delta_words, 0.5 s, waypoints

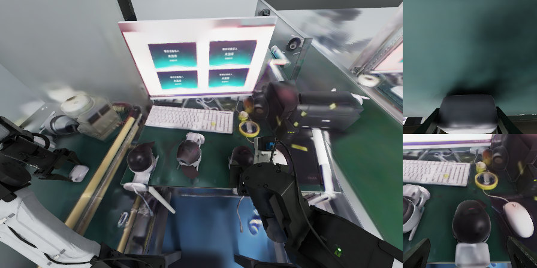R 130 372 179, 3 52 85, 100 0 -4, 91. L -496 497 216, 31 95 -4, 13 0 99, 59. Camera 521, -2 79 62, 100 3 0

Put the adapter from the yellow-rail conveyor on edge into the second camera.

R right 0 tipaway 0 open 1 L right 42 up 62 near 3 tipaway 14 cw 18 tipleft 15 close 41
